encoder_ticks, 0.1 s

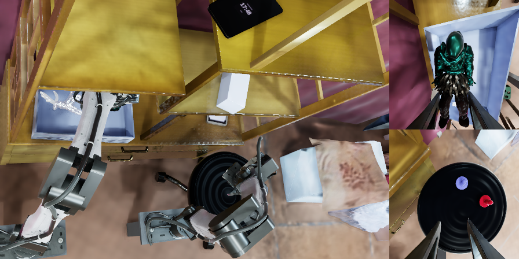R joints -56 75 30 -21 5 -8, 137 -450 28, 16 -39 -91, -76 -63 14, 44. L joints -22 109 91 -59 7 74, 379 45 125, 18 -20 -96, -97 10 -20, 47. Camera 4 344 1217, 22 -47 -85, -11 -88 46
1407,2906,2389,1813,2111,1953,44,1798,3291,3088,1381,2132,2893,47

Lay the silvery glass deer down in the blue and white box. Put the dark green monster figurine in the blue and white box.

1332,2946,2413,1902,2048,2032,43,1788,3300,3115,1389,2116,2887,41
